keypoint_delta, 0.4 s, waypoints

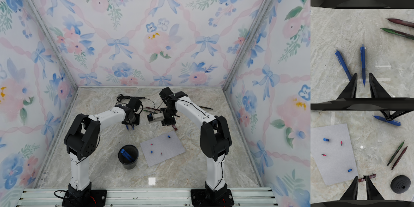R 57 777 485, -25 97 5, -22 -11 97, 19. L -132 845 541, 0 92 40, 100 1 -3, 28. Camera 888, 1 78 63, 100 -1 0

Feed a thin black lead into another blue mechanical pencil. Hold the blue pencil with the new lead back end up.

R517553553562503483537511483 L500500500505500500496500500
